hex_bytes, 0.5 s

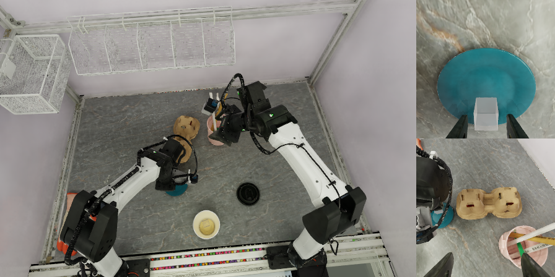R 12 645 352, -68 69 23, 31 -1 95, 70. L -166 861 226, -1 100 0, -6 0 -100, 39. Camera 895, -2 90 43, 100 2 0

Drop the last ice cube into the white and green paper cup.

8008008008008008003AD81380B805800800800A0C
